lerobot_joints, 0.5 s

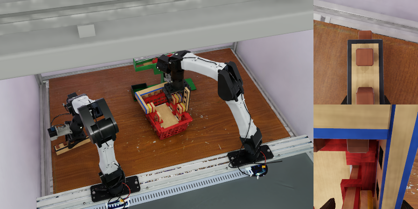R joints 39 124 115 -82 0 26, 333 -57 114, -1 -2 -100, 20 -98 2, 76. L joints 17 91 56 -53 -29 -86, 231 464 69, -12 48 -87, 97 24 0, 31. Camera -598 311 1164, 65 -19 -74, -27 -96 1
{"right_j1.pos": 38.7, "right_j2.pos": 124.1, "right_j3.pos": 115.1, "right_j4.pos": -81.7, "right_j5.pos": 0.1, "right_j6.pos": 25.6, "right_grip.pos": 84, "left_j1.pos": 17.2, "left_j2.pos": 90.8, "left_j3.pos": 55.8, "left_j4.pos": -53.0, "left_j5.pos": -29.4, "left_j6.pos": -86.3, "left_grip.pos": 34}

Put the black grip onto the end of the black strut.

{"right_j1.pos": 38.7, "right_j2.pos": 125.2, "right_j3.pos": 121.8, "right_j4.pos": -87.1, "right_j5.pos": 0.1, "right_j6.pos": 25.6, "right_grip.pos": 85, "left_j1.pos": 9.1, "left_j2.pos": 86.3, "left_j3.pos": 61.6, "left_j4.pos": -57.2, "left_j5.pos": -20.2, "left_j6.pos": -85.1, "left_grip.pos": 0}
